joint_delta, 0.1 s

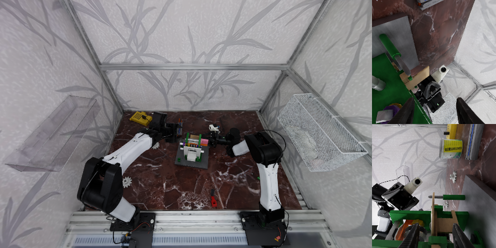R joints 13 134 59 75 -70 90, 414 -50 102, 14 99 0, 1 0 -100, 43. L joints -19 95 68 -17 26 -102, 399 86 180, 46 -63 -63, 77 -8 64, 54. Camera -51 61 800, 64 -1 -77, -1 -100 0

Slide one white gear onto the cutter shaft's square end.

R493485499497494498501 L500500500500500500501
